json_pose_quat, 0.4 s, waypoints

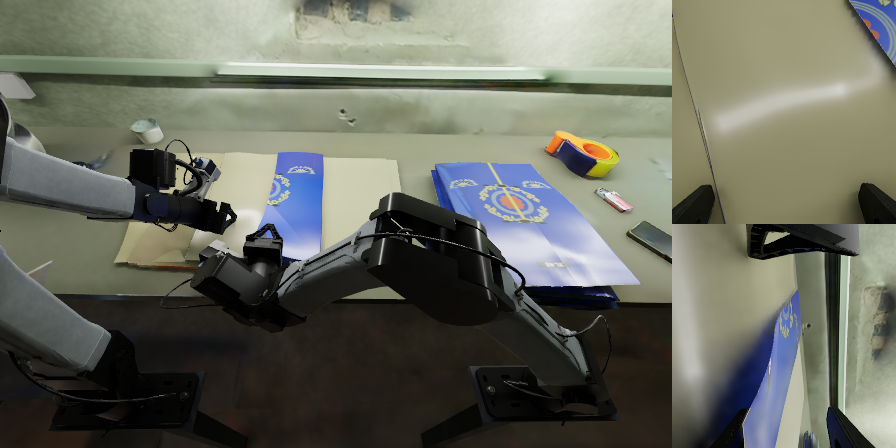R 281 140 57, 98 1 -20, 20 -13 97, 51. L 378 282 32, 62 -25 -74, -36 -93 2, 92. Camera -105 11 536, 66 -2 -75, -2 -100 1
{"right": {"position": [0.281, 0.140, 0.057], "rotation": [0.415, 0.581, 0.512, 0.478], "gripper": 0.051}, "left": {"position": [0.378, 0.282, 0.032], "rotation": [0.074, 0.918, -0.169, 0.352], "gripper": 0.092}}

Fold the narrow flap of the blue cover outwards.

{"right": {"position": [0.282, 0.147, 0.056], "rotation": [0.410, 0.583, 0.510, 0.483], "gripper": 0.050}, "left": {"position": [0.373, 0.281, 0.021], "rotation": [0.069, 0.919, -0.188, 0.341]}}
